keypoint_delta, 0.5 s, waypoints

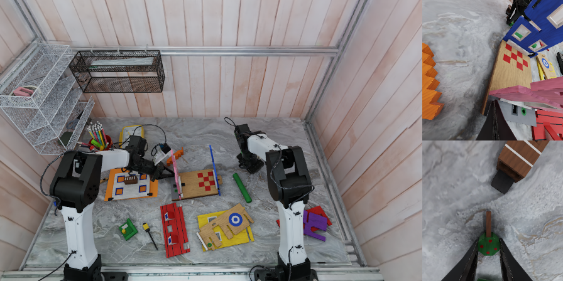R 175 863 552, 20 97 15, 59 0 -81, 32. L -165 843 511, 81 58 5, 36 -45 -82, 1. Camera 877, 0 77 64, 100 0 0

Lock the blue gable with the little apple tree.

R501477495509502482490501509 L495490495499502492495507498
